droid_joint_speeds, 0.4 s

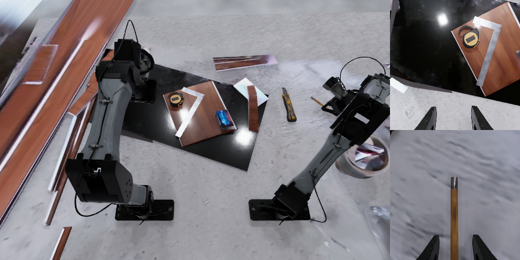R joints -43 148 125 -64 -32 -81, 431 -509 14, 40 35 -85, 64 -77 -2, 39. L joints -2 80 84 -69 2 5, 319 212 246, 43 -6 -90, -12 -99 0, 41. Camera -165 38 874, 49 2 -87, 0 -100 -2

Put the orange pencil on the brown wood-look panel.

[0.00, 0.00, 0.01, -0.01, 0.00, 0.00, 0.58, 0.00, 0.00, 0.00, 0.00, 0.00, 0.00, 0.54]
